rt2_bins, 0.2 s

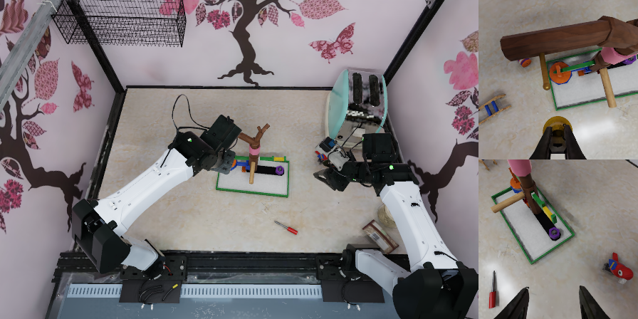R 258 -213 180, 43 52 -74, 76 -65 -1, 51. L 281 98 206, 47 -10 -88, -33 -94 -7, 13. Camera -120 42 918, 49 0 -87, 0 -100 0

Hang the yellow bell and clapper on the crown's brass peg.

0 128 128 128 128 128 128 114 134 126 130 124 123 140 255
